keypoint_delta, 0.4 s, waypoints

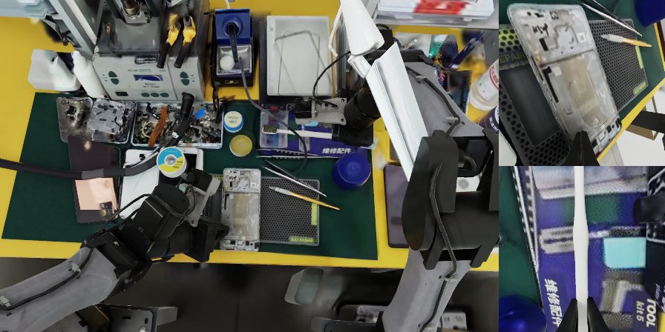R 173 793 308, -22 97 -3, 9 6 99, 10. L -49 790 117, 66 72 21, 73 -57 -37, 0. Camera 815, 0 96 29, 100 0 0

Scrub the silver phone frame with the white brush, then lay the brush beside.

R503437479499503534508500512 L499502499496504502496504502
